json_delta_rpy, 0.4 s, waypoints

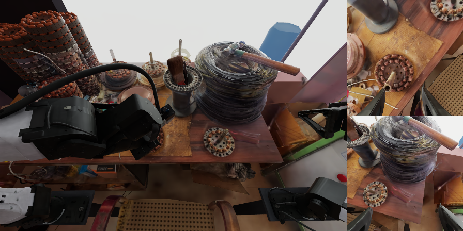R 178 -334 282, 78 19 -59, 24 -97 0, 91. L 180 90 162, 48 -29 -83, -78 -57 -25, 49. Camera -26 24 549, 59 -1 -81, -1 -100 1

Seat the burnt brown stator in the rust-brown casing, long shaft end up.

{"right": {"position": {"x": -2.1, "y": -2.3, "z": 6.8}, "rotation": {"roll": 0.1, "pitch": -1.1, "yaw": 0.3}, "grip": 1.00}, "left": {"position": {"x": 1.9, "y": 33.9, "z": -3.0}, "rotation": {"roll": 2.1, "pitch": -0.6, "yaw": 3.0}, "grip": 0.55}}
